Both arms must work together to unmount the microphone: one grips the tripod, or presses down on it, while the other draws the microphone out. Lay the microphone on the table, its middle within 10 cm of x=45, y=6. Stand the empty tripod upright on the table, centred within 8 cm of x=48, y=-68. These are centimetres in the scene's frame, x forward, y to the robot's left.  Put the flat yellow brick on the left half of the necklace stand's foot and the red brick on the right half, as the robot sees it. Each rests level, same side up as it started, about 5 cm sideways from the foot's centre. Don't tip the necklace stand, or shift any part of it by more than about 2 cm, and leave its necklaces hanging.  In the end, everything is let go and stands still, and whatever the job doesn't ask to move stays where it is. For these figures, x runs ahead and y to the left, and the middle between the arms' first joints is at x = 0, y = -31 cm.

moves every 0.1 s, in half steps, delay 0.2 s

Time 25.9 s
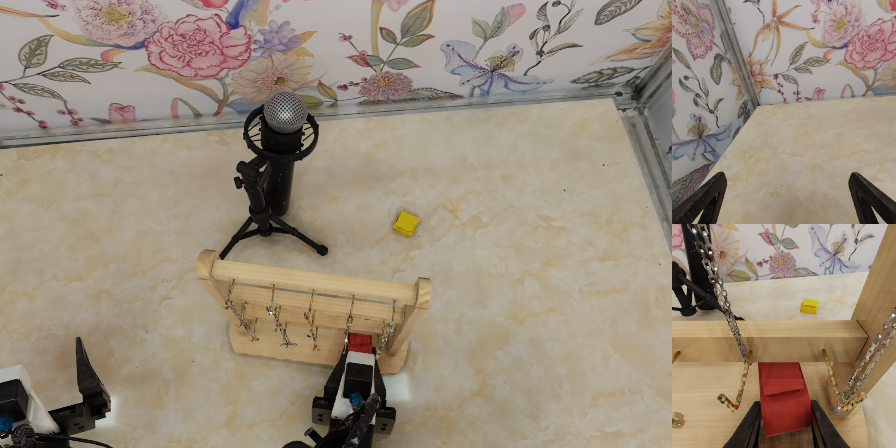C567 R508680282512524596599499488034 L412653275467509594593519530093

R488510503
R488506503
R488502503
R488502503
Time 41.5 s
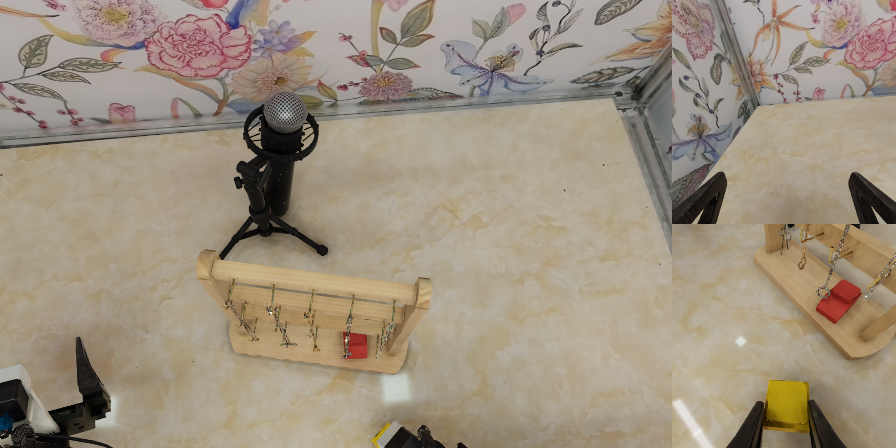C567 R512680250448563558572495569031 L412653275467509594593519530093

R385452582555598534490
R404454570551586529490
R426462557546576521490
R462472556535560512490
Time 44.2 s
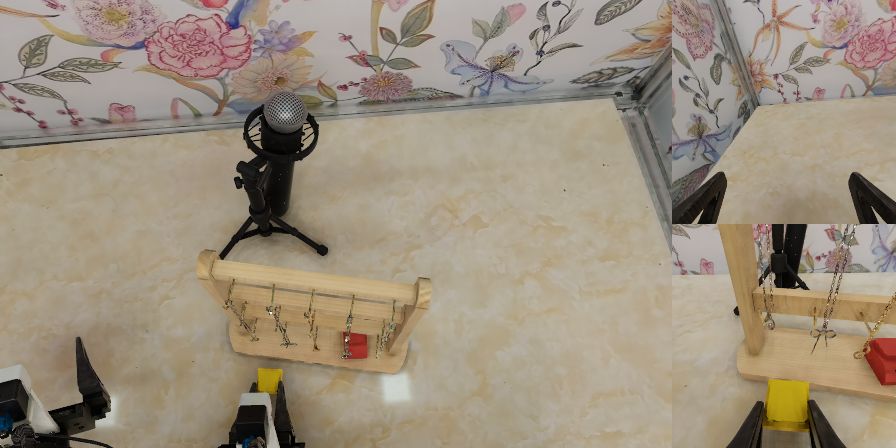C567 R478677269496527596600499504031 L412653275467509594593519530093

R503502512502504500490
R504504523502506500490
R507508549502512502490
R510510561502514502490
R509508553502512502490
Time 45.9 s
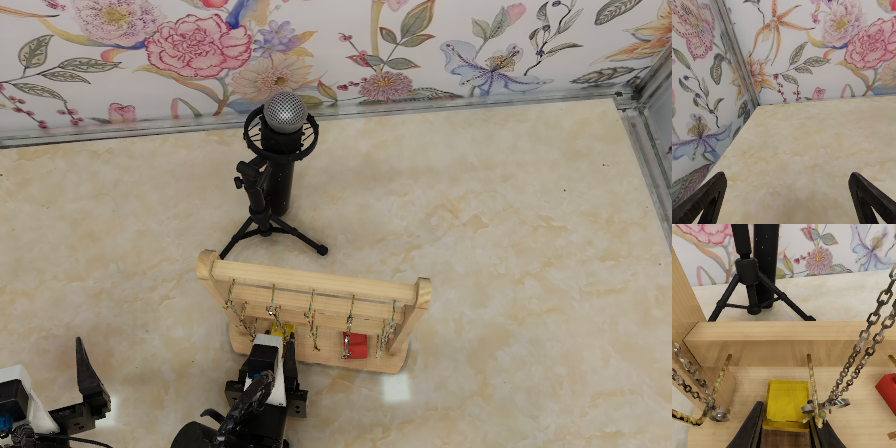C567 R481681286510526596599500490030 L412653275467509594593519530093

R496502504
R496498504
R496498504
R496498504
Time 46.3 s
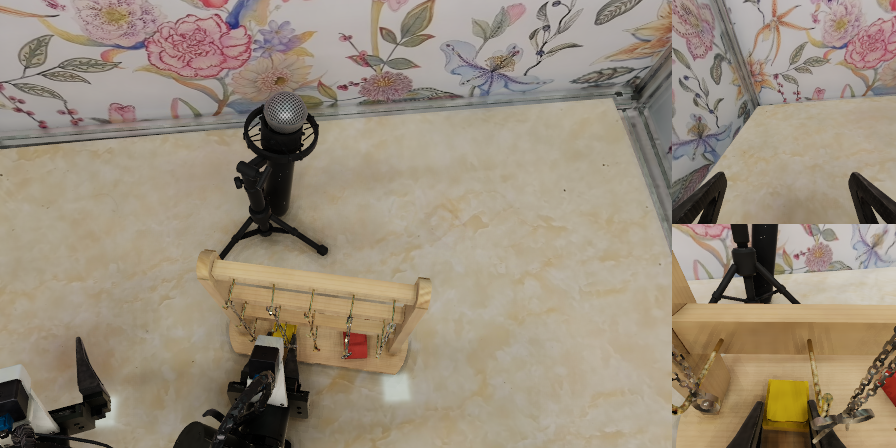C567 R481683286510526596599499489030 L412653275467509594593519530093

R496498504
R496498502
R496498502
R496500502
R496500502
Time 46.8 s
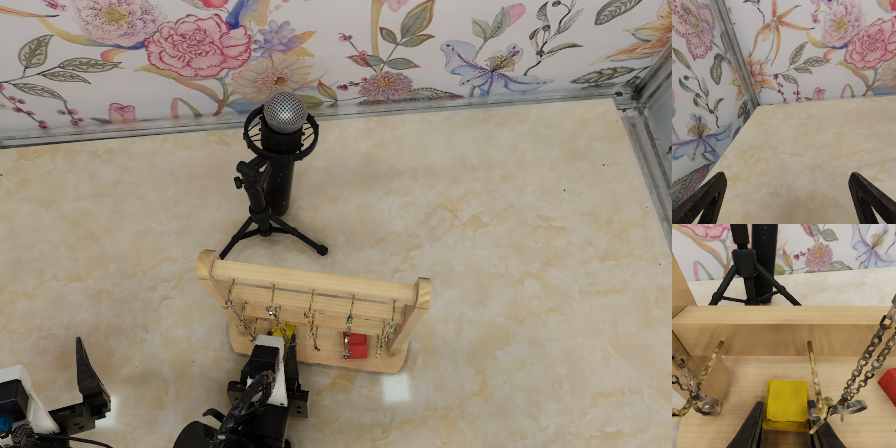C567 R481682287510526596599500489030 L412653275467509594593519530093

R496500502
hold
hold
hold
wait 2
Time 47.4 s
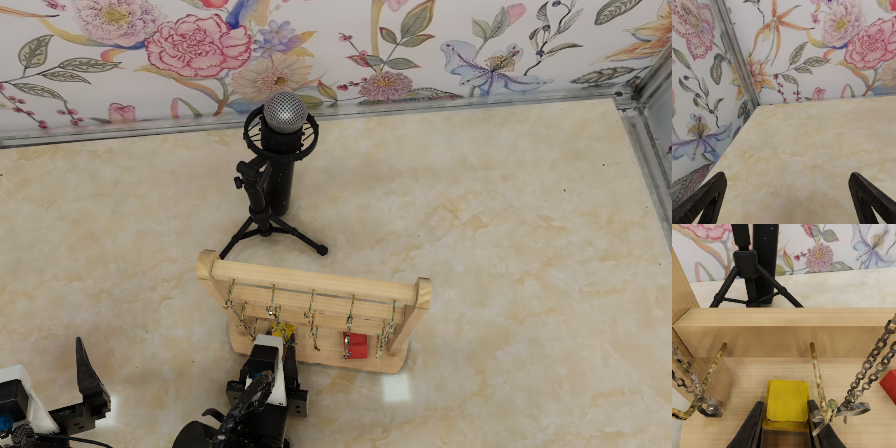C567 R481682287510526596599500489030 L412653275467509594593519530093

hold
R500500500500500502520
R500500500500500502520
R500500500500500500514
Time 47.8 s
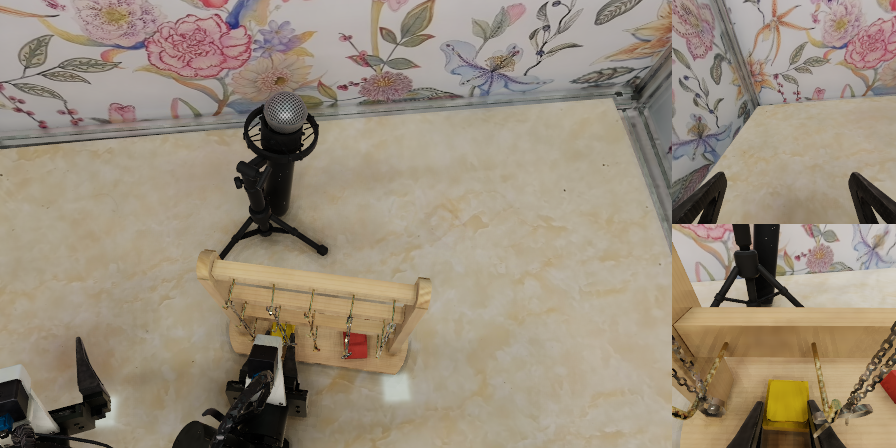C567 R480682287510526596599500490035 L412653275467509594593519530093

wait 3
R499488494
R499476488500498502500
R494466459500492500500
R493458435500486502500
R494450405500478504500
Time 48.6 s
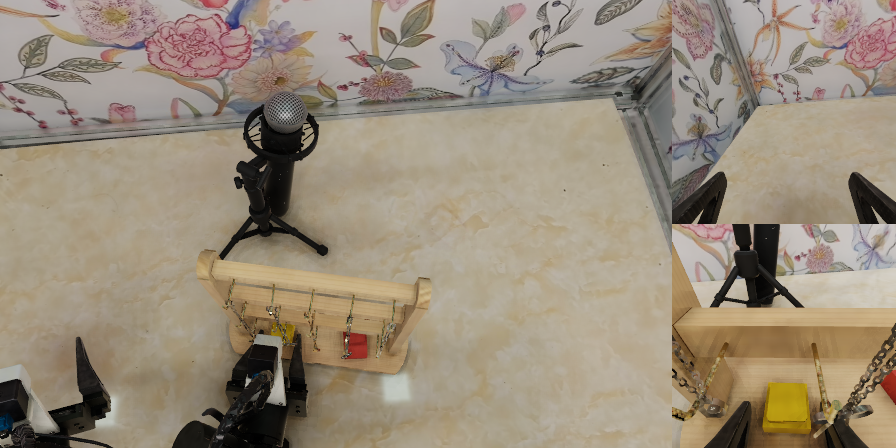C567 R481682287510526596599499490049 L412653275467509594593519530093

R490440388501472510500
R515438411501472526500
R542440440500474540500
R582438464494474560500
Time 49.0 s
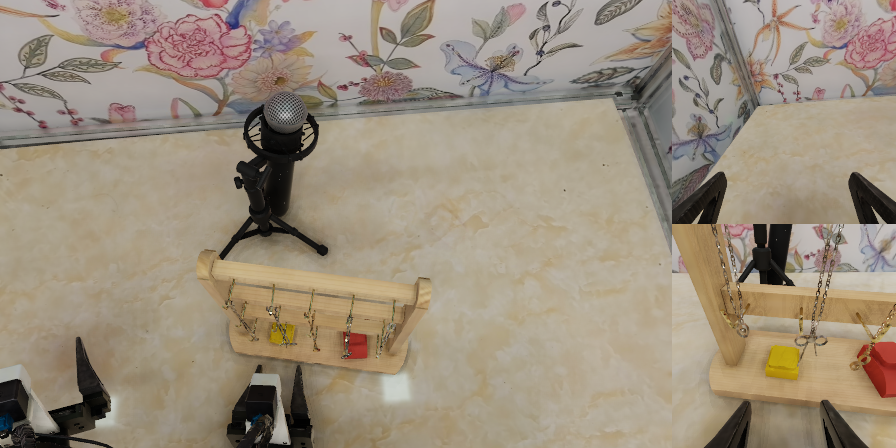C567 R481680273500527596600497501049 L412653275467509594593519530093

R605430479490470577500
R618418486484470593500
R618412490481468607500
R608410509478476616500
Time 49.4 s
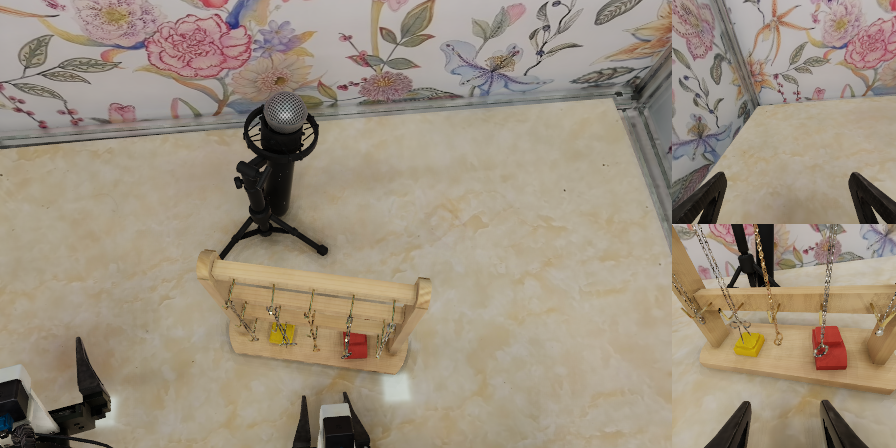C567 R504675266482530594597520512049 L412653275467509594593519530093

R606414525475482620500
R591422554475494620500
R583430569476500618500
R549442590476494612500
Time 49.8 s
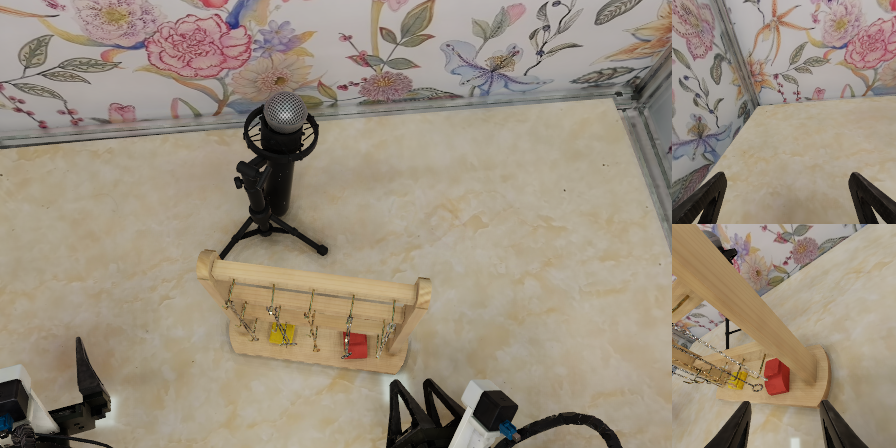C567 R529663273470526592573568505049 L412653275467509594593519530093

R524448601477484608500
R464446617480464596500
R417440622487446587500
R377440614491430571500
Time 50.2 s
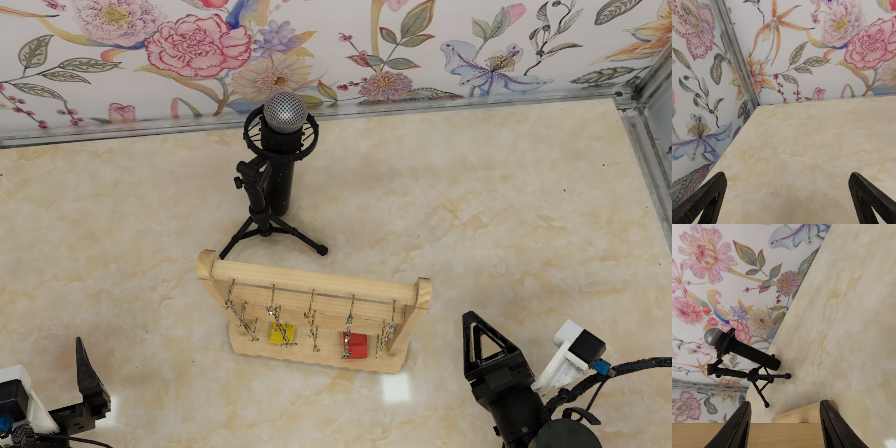C567 R543659294467521592531594490049 L412653275467509594593519530093

R359446600494422558500
R356450589493420546500
R360458584492422539500
R378470570487428533500
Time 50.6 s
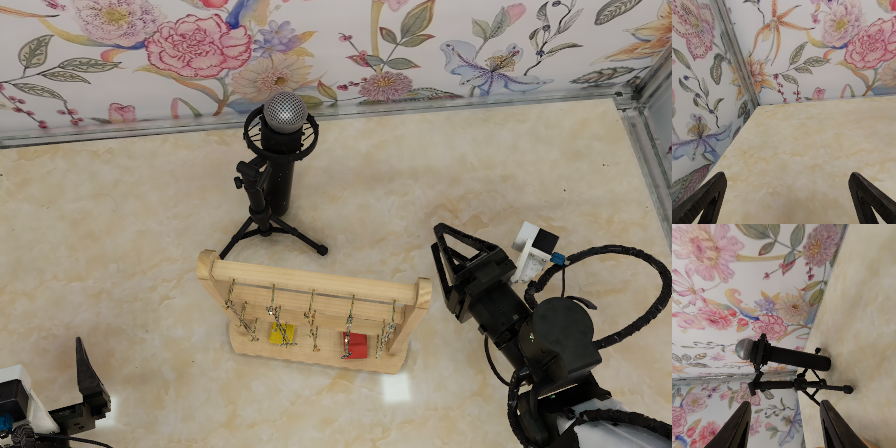C567 R525652318438508578503600493049 L412653275467509594593519530093

R395482559481434526500
R413494539480442520500
R429496529480450514500
R449502511483462510500
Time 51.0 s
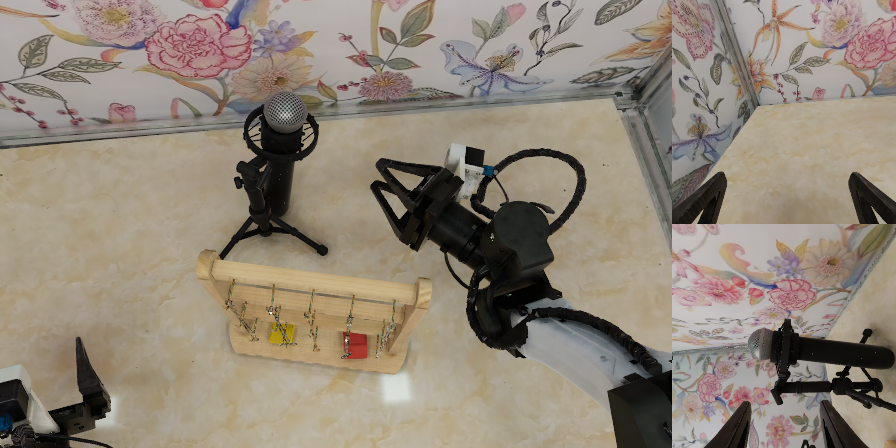C567 R510647333419498559491599491049 L412653275467509594593519530093

R464504500483470506500
R479504490488478503500
R487502487490484501500
R492502485494488501500
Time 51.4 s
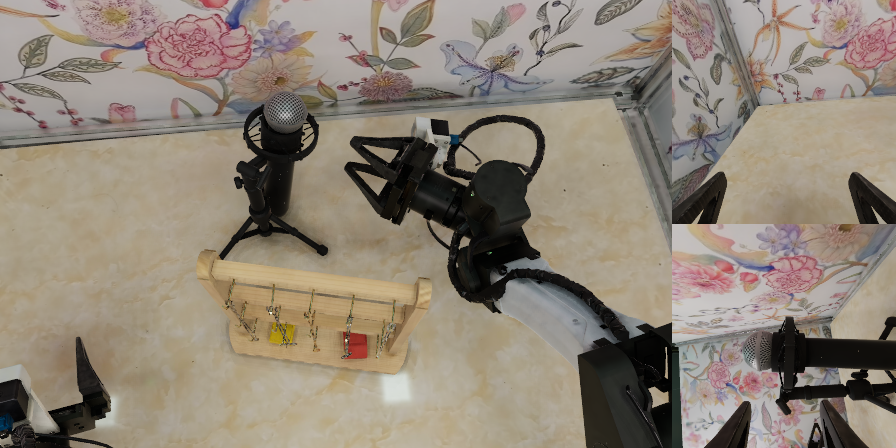C567 R502647338411497545488598483049 L412653275467509594593519530093

R493500487496492502500
R495498489496492502500
R495498489498492502500
R495498489498492502500
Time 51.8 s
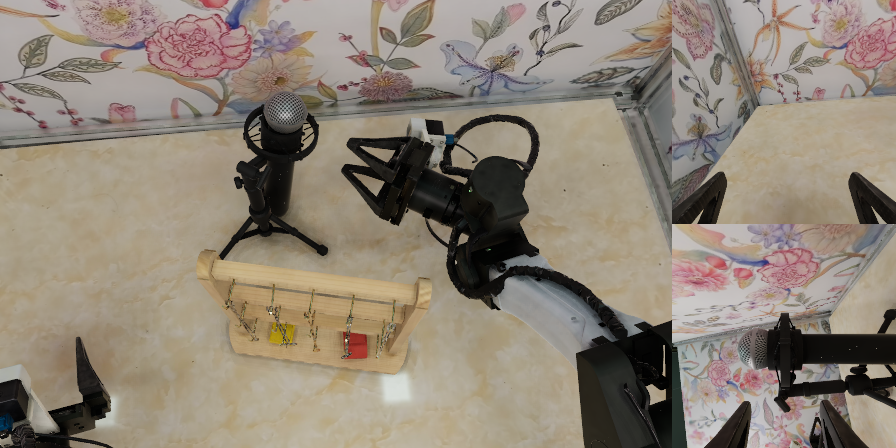C567 R502647338410497544488598481049 L412653275467509594593519530093

R495498489498494502500
R495498491498494500500
R495498491498494500500
R495496491498494500500
R495496491500494500500
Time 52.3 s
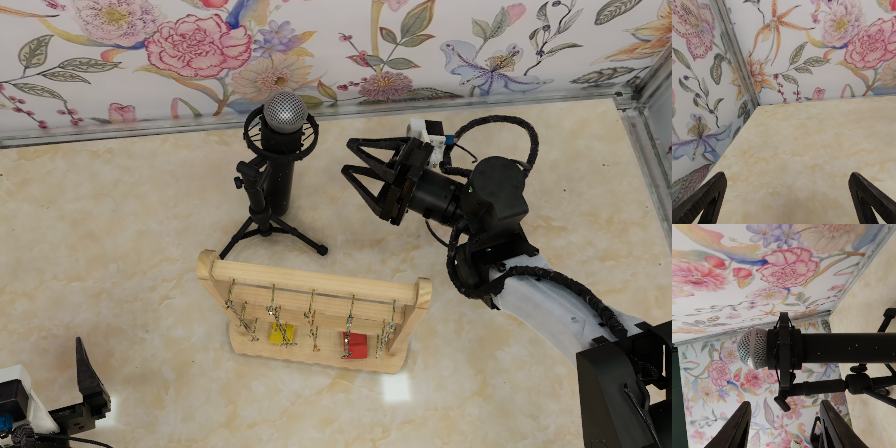C567 R502647338410497543488597481049 L412653275467509594593519530093

R495496491500494502500
R495494491500494502500
R495494489500494502500
R495494491500494502500
R495494491500494502500
R495494489500494500500
R495494491500494500500
R495494491500494500500
R495494491500494500500
R495494491500494502500
R495494491500494502500
R497494492
R497494492
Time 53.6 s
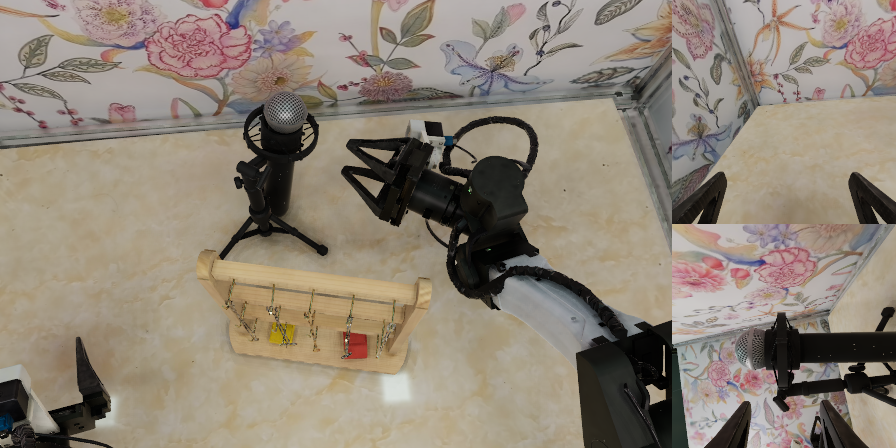C567 R502648338410498543488597480049 L412653275467509594593519530093

R486492497502494500500
R476492501504494500500
R459492508504494500500
R451498511504496500500
R447504507
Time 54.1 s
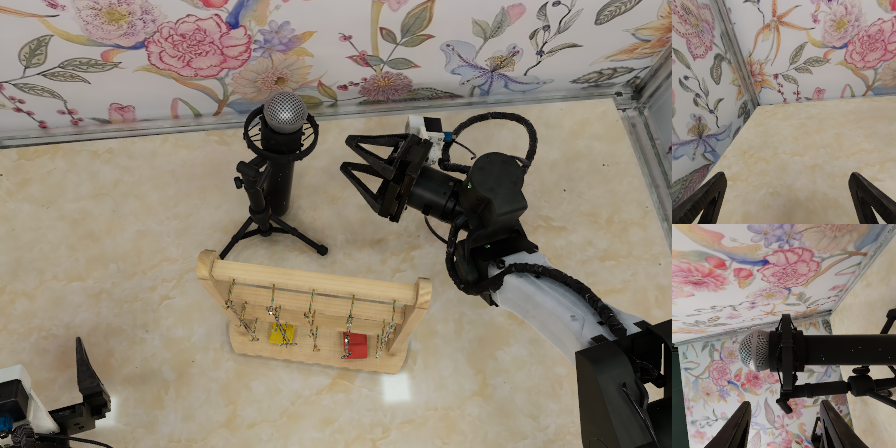C567 R501646339410497543488597481049 L412653275467509594593519530093

R447506503
R458506502
R467502505
R475502505
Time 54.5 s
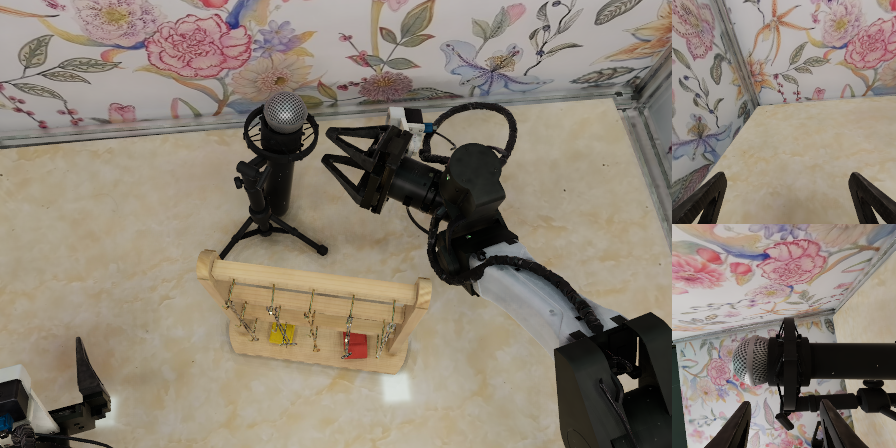C567 R494646341409496541487598482049 L412653275467509594593519530093

R476504503
R474504501
R472506501
R474504499
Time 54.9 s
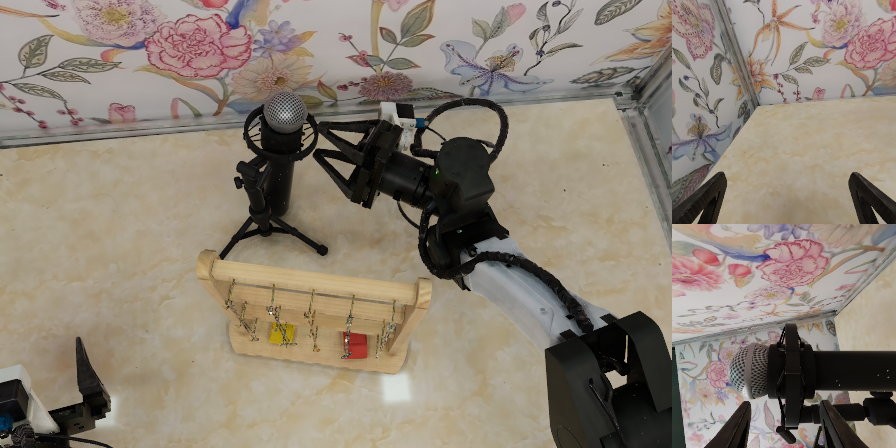C567 R492646343409496542487598482049 L412653275467509594593519530093

R478504496
R485504494
R486504495
R488502495
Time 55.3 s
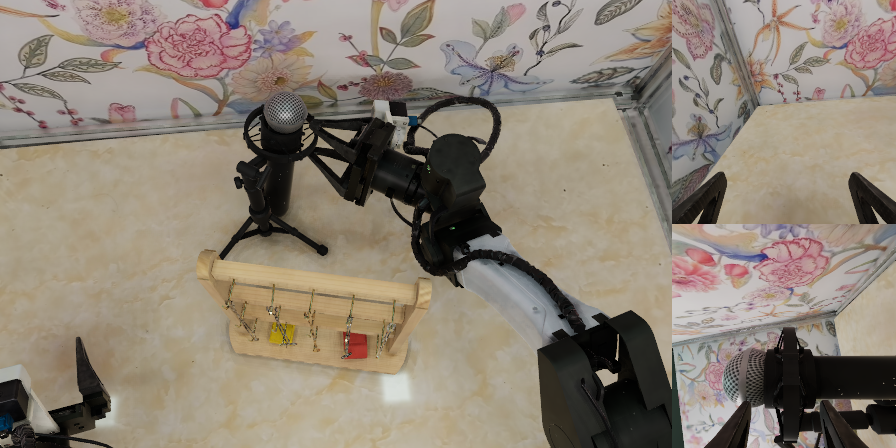C567 R490646344409496542487597482049 L412653275467509594593519530093

R488502495
R489502493
R489502493
R489502493
R489502493
R489502493
R489502493
R490502495
R494502497
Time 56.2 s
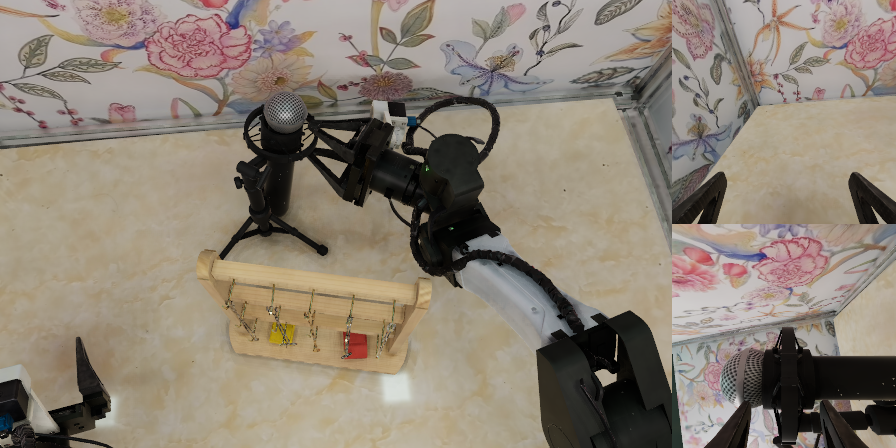C567 R489646343409496541488598482049 L412653275467509594593519530093

hold
hold
R504498502
R504498502
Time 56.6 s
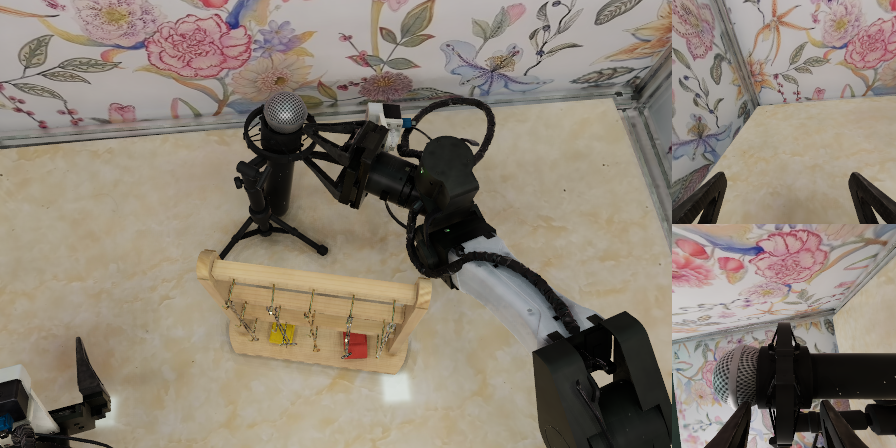C567 R488647343409497541488598482049 L412653275467509594593519530093

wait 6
R502498502502500500460
R500498500502500500460
R500500500502500500470
R500500500500500500492
R500500500500500500492
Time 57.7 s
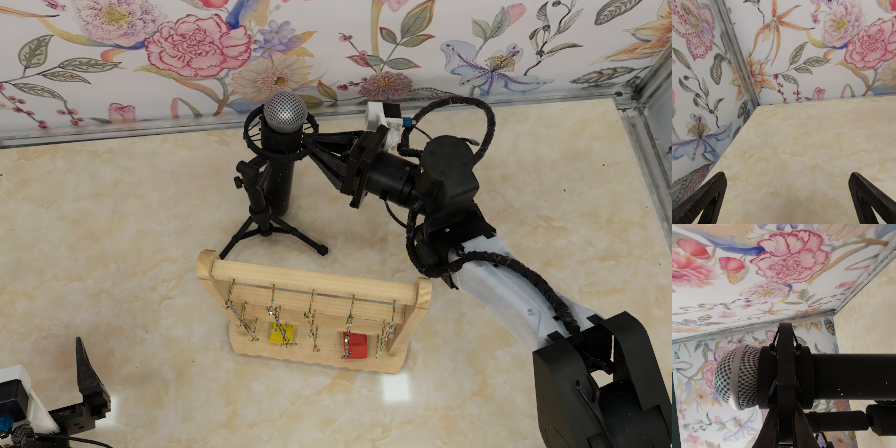C567 R488646343409496541488598482009 L412653275467509594593519530093

R500502500500500500492
R500486500
R502474500
R504436500
R506400499
R532380487502508500492
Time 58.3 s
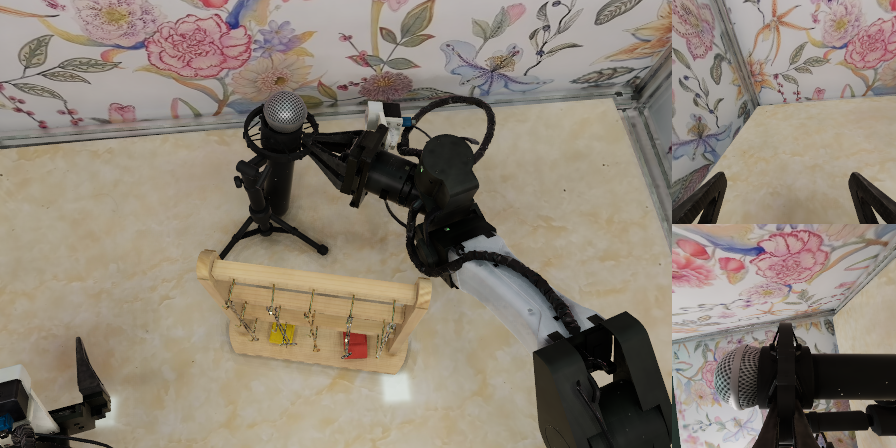C567 R488646343409497541489598482009 L412653275467509594593519530093

R557364474504514502492
R599366454508524505492 L510498499
R636370450513534507492 L518496498498504498500
R658386446515538508492 L537490494498506498500
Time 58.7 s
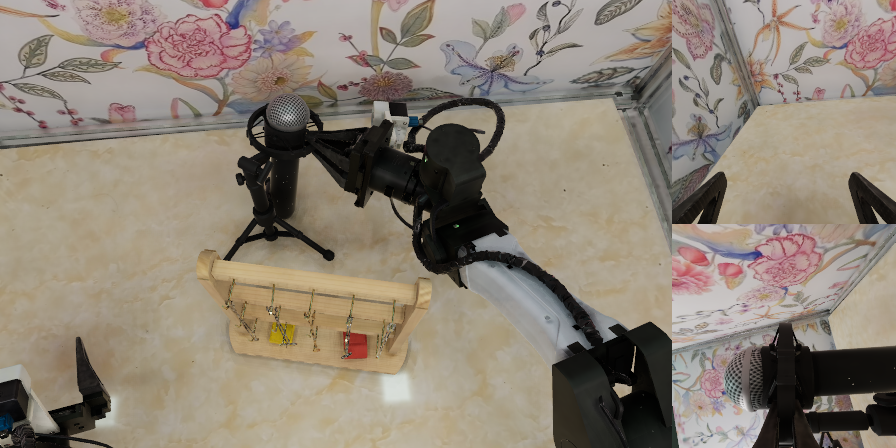C567 R492641340411504545492596474009 L412653275467509594593519531093

R664388449521540510492 L551486491496508496500
R659384444527538511492 L572484487494510495495
R652382435531532511492 L580490484489510493495
R644382429533526511492 L590492481485510492493
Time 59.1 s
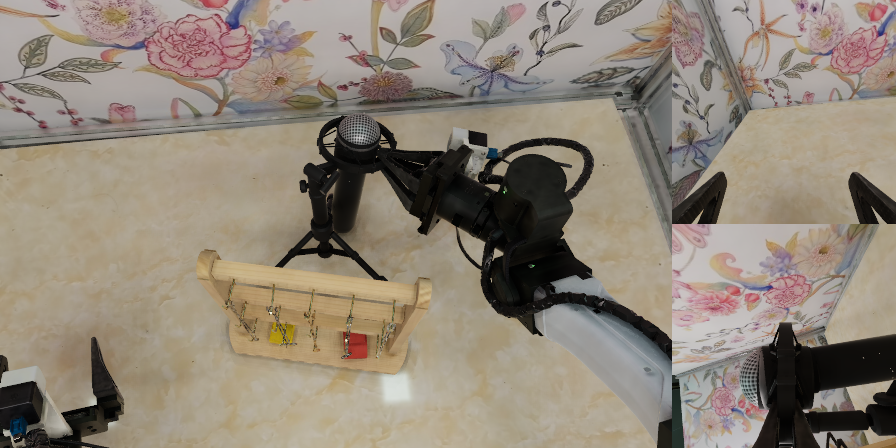C567 R515640333421510560490595470009 L419650275473508596595519525092

R641380424535522510492 L596492482483510492500
R639376420537520510492 L600490484483510492495
R634378415537516508492 L598490484481508494500
R630382413538514506492 L596490482480508496500
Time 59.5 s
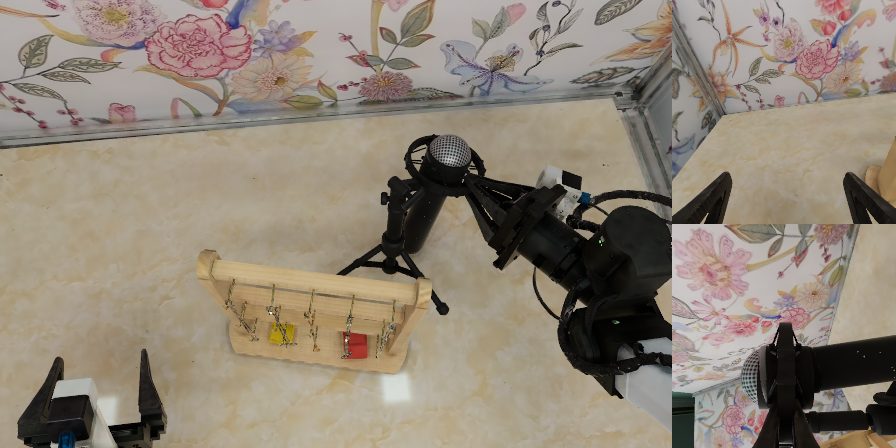C567 R541639324433512573485594471009 L438645273486512598598516512085

R626390411536512504492 L596486482480508496500
R613402401534506504492 L597484480480510496500
R602414394530502501492 L597484480482510496500
R553428379528488501492 L597484480480512498500
